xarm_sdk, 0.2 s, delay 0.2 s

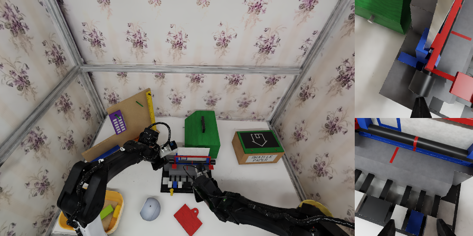R 279 -69 75, 69 20 -70, 32 -95 4, 44. L 377 97 89, 24 -50 -83, -90 -44 0, 0. Camera -55 17 851, 69 4 -72, 5 -100 -1
right.set_servo_cartesian([279.0, -69.1, 75.5, 176.6, -45.7, 21.0])
right.set_gripper_position(405)
left.set_servo_cartesian([377.2, 96.6, 88.8, 179.9, -34.1, -64.1])
left.set_gripper_position(0)

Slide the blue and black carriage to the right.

right.set_servo_cartesian([279.0, -69.0, 75.4, 176.5, -45.7, 21.0])
right.set_gripper_position(414)
left.set_servo_cartesian([385.0, 78.2, 79.8, 180.1, -34.7, -63.9])
